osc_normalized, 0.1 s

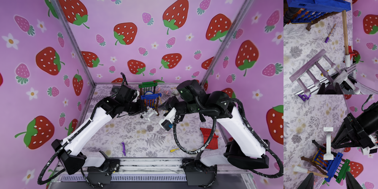R 176 -48 394, 30 62 -73, 45 58 68, 45. L 243 42 306, 30 -66 -68, -7 -73 68, 14. Camera -124 55 882, 64 0 -77, 0 -100 -1

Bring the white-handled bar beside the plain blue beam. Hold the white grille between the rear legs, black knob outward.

[0.000, 0.000, 0.000, 0.000, 0.000, 0.000, 0.05, 0.000, 0.000, 0.000, 0.000, 0.000, 0.000, 1.00]
